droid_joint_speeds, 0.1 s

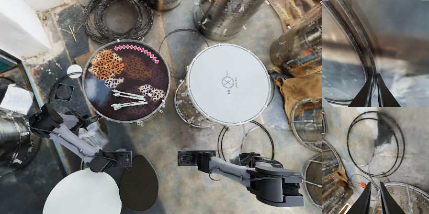R joints -94 108 36 5 -3 80, -8 -556 236, 4 -39 -92, -9 91 -39, 20. L joints 49 161 63 15 2 105, 211 472 16, 10 7 -99, -83 -54 -12, 11. Camera 148 4 1110, 17 -5 -99, 0 -100 5

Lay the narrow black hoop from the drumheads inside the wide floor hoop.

[0.00, 0.00, 0.00, 0.00, 0.00, 0.00, 0.79, 0.01, 0.00, 0.00, -0.02, 0.00, 0.04, 0.79]
